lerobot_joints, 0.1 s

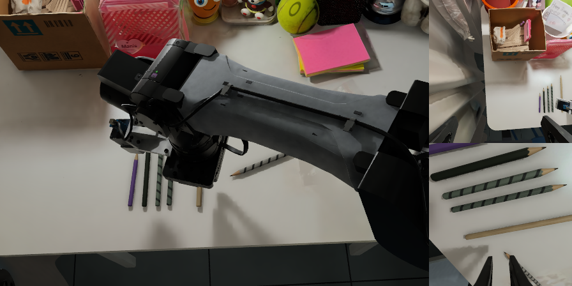R joints 60 128 106 -71 0 -17, 211 54 51, -2 -4 -100, 97 -23 -1, 21. L joints 13 76 98 -84 7 12, 273 352 308, 47 -2 -88, -2 -100 1, 94. Camera 0 -5 709, 35 6 -93, 2 -100 -6
{"right_j1.pos": 60.0, "right_j2.pos": 127.9, "right_j3.pos": 105.9, "right_j4.pos": -70.7, "right_j5.pos": 0.2, "right_j6.pos": -17.0, "right_grip.pos": 22, "left_j1.pos": 13.4, "left_j2.pos": 76.4, "left_j3.pos": 97.8, "left_j4.pos": -84.3, "left_j5.pos": 7.4, "left_j6.pos": 12.0, "left_grip.pos": 100}

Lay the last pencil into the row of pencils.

{"right_j1.pos": 56.6, "right_j2.pos": 120.5, "right_j3.pos": 98.6, "right_j4.pos": -69.0, "right_j5.pos": 0.0, "right_j6.pos": -32.2, "right_grip.pos": 22, "left_j1.pos": 13.4, "left_j2.pos": 76.4, "left_j3.pos": 97.8, "left_j4.pos": -84.3, "left_j5.pos": 7.4, "left_j6.pos": 12.0, "left_grip.pos": 100}
